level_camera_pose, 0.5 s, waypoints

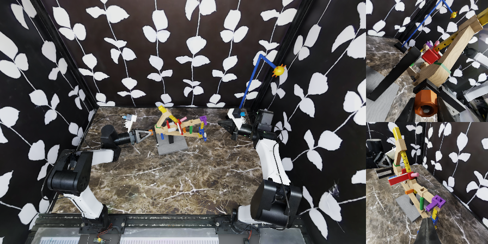R 182 595 484, -86 19 48, 46 -12 88, 0. L -163 682 488, 97 -2 26, 17 -70 -69, 27. Camera 892, 1 77 64, 100 -1 0
R546649371414519548546488588000 L459670372597498526517430431027

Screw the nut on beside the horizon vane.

R545649371414519548546488588000 L460670373597499526526484405023
